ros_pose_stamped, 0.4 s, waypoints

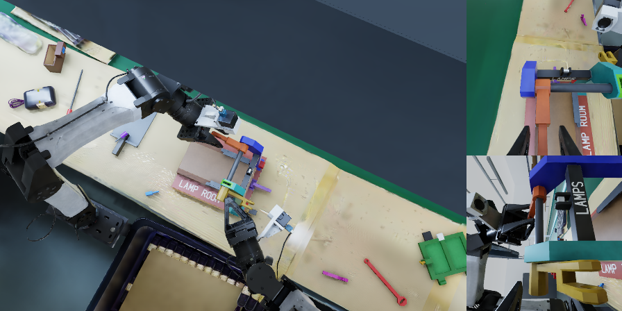R 178 42 178, 66 75 -1, 0 -1 -100, 47. L 303 128 202, 3 -69 -72, -100 -8 4, 32. Camera 64 -26 1053, 24 12 -96, 45 -89 0
right_pose: {position: {x: 0.1783, y: 0.0423, z: 0.1785}, orientation: {x: -0.666, y: 0.249, z: -0.250, w: 0.657}}
right_gripper: {position: 0.0467}
left_pose: {position: {x: 0.3032, y: 0.1284, z: 0.2021}, orientation: {x: 0.686, y: -0.624, z: 0.262, w: 0.266}}
left_gripper: {position: 0.0323}

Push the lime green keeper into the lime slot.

right_pose: {position: {x: 0.1447, y: -0.0062, z: 0.1951}, orientation: {x: -0.702, y: 0.112, z: -0.294, w: 0.638}}
right_gripper: {position: 0.0477}
left_pose: {position: {x: 0.3008, y: 0.1749, z: 0.2517}, orientation: {x: 0.681, y: -0.629, z: 0.271, w: 0.258}}
left_gripper: {position: 0.0328}
